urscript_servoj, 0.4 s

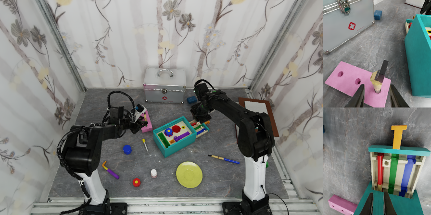R joints 20 120 99 -53 -3 82, 430 -133 88, 21 15 -97, -85 -46 -26, 17. L joints -7 105 51 15 39 27, 421 151 89, 51 -69 -51, -81 -59 -2, 38. Camera -127 59 881, 63 -1 -78, -1 -100 0
servoj([0.3533, 2.0867, 1.7365, -0.9296, -0.0586, 1.4276]) # right
rq_move(210) # right
servoj([-0.1208, 1.8318, 0.8922, 0.2580, 0.6767, 0.4708]) # left
rq_move(155) # left

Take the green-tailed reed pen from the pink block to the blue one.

rq_move(212) # right
servoj([-0.1228, 1.8318, 0.8984, 0.2662, 0.6660, 0.4645]) # left
rq_move(167) # left
